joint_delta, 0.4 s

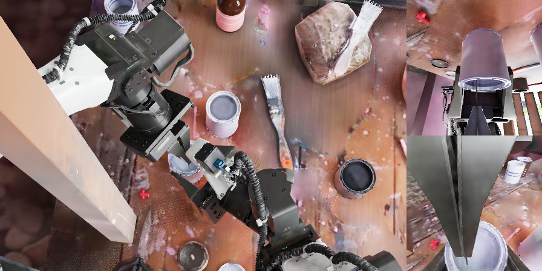R joints 45 113 38 54 -23 -8, 274 63 69, 32 89 -33, 94 -34 -1, 57. L joints -26 106 78 -60 38 -97, 268 68 117, -23 -57 -79, 94 -34 -3, 0. Camera 68 -33 980, 27 10 -96, 34 -94 0

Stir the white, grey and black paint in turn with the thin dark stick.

R500500500500500500488 L544499502506502503499
